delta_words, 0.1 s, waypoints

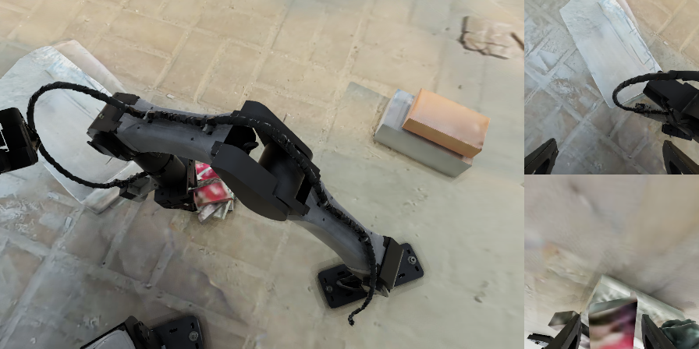R -132 665 227, 29 95 -15, -8 18 98, 54. L -323 379 187, -17 86 48, 95 0 32, 93. Camera 697, 2 92 38, 100 -2 0

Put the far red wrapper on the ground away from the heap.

R right 0 tipaway 0 close 42
